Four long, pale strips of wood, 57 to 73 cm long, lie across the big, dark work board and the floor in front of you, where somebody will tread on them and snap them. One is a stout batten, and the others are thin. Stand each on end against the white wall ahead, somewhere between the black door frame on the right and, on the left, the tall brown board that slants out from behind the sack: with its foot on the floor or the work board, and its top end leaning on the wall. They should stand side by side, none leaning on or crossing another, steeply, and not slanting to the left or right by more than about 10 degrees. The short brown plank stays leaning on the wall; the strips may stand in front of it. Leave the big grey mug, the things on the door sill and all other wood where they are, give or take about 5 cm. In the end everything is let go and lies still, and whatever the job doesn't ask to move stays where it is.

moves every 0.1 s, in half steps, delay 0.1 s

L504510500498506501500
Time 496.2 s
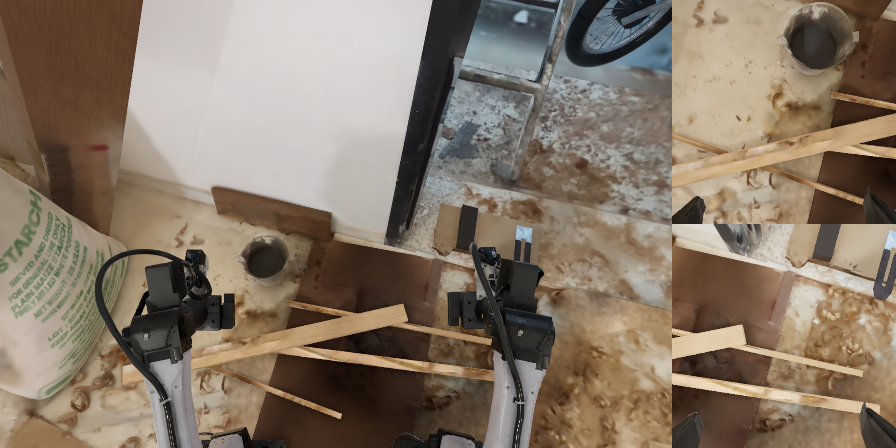C562 R570717319496590543600502505092 L436716317503590543600497499092

L509518500495514504500
L515532500494524507495
L522540501493534510495
L527548501492542512494
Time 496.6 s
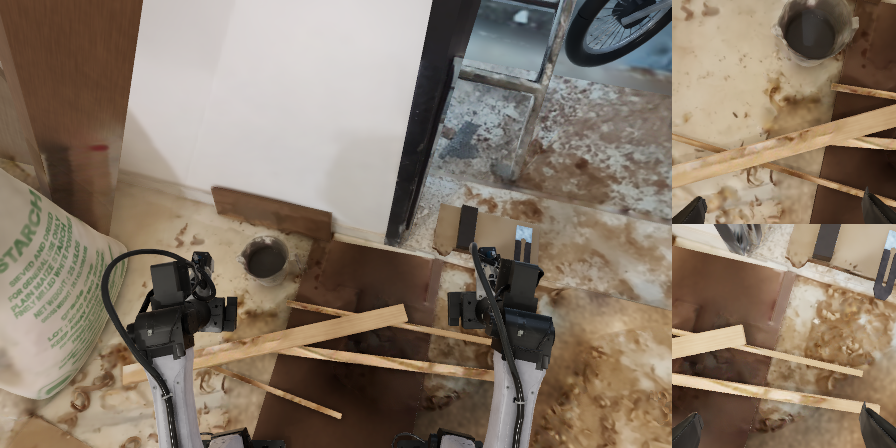C562 R570717319496590543600502505092 L437721317505592538600498493089

L529548500492548512500
L530550499493552514500
L530552499493552514500
L528554498493552514495
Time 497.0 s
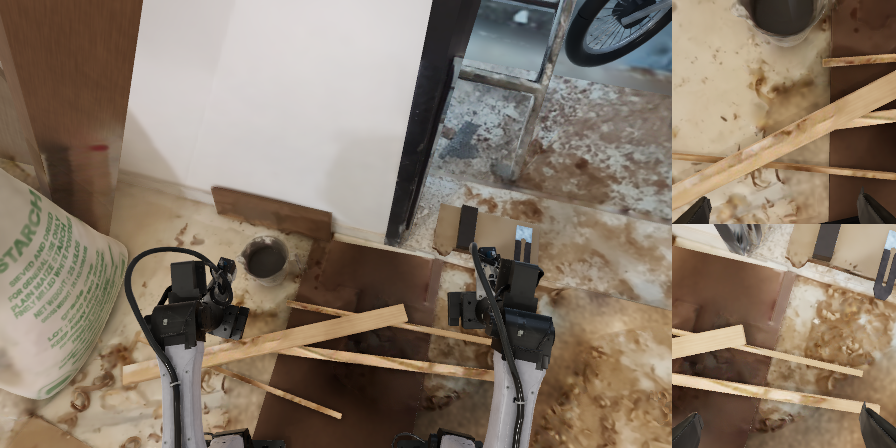C562 R570717319496590543600502505092 L442731316508595529595501470085

L526554499492552515495
L526554499491552513494
L524558500491552513500
L524560500491552513500
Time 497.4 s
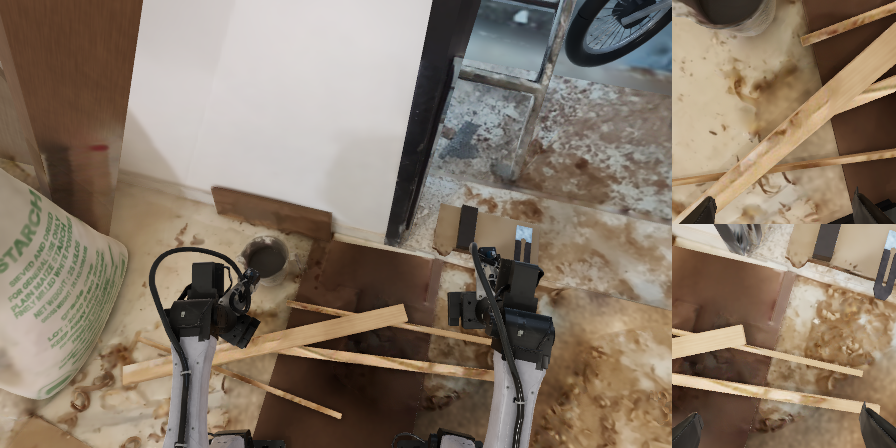C562 R570717319496590543600502505092 L447741315509597521585504447078

L523560498489554514500
L523562498489554514495
L523564498491552513495
L521566497490552511494
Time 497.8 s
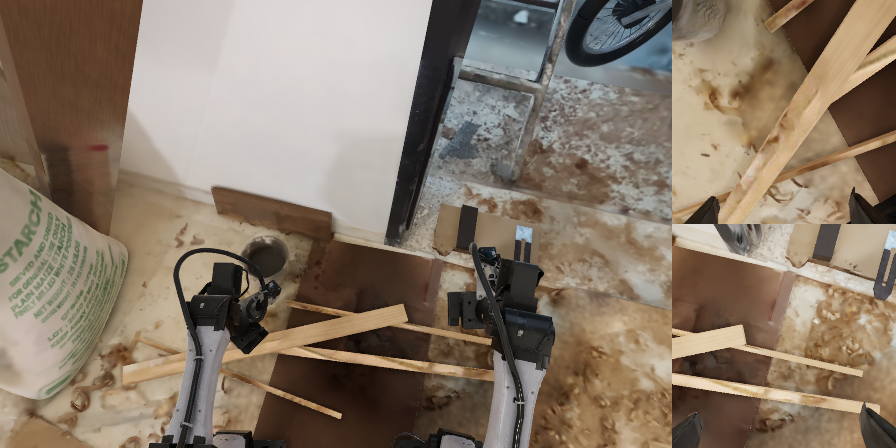C562 R570717319496590543600502505092 L451752314507599511568504426074

L521566497490552511500
L518568496488552512500
L520568495488554512500
L514564496492546510500
